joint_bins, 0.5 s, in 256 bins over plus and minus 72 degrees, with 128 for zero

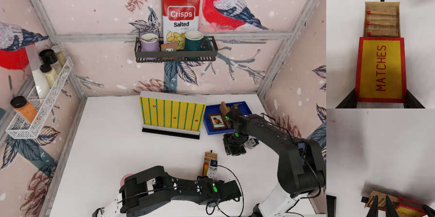R joints 10 97 66 -57 -3 91, 295 -244 73, 1 6 -100, -99 -15 -2, 12. L joints -79 124 83 -29 -32 -60, 174 -139 29, 57 -18 -80, -24 -97 5, 64. Camera -121 64 888, 65 0 -76, -2 -100 -1

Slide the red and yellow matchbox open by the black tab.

128 128 128 128 128 128 29 127 145 158 95 125 97 153
